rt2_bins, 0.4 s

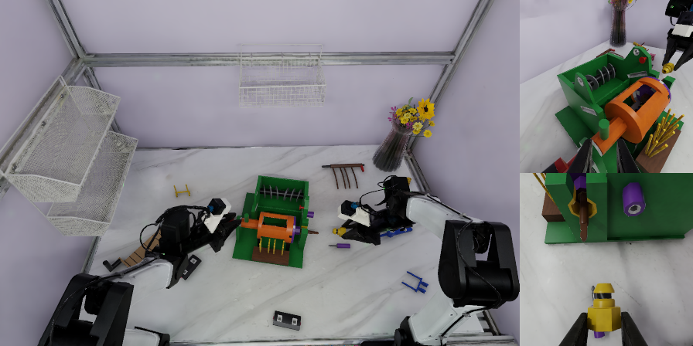R 316 -212 79, 14 66 -74, 98 -21 0, 27. L 323 118 148, 57 -78 -26, -81 -59 -3, 23. Camera -116 60 878, 64 -2 -77, -2 -100 0

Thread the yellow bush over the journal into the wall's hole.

0 125 140 126 131 128 130 255 128 128 128 128 128 128 192
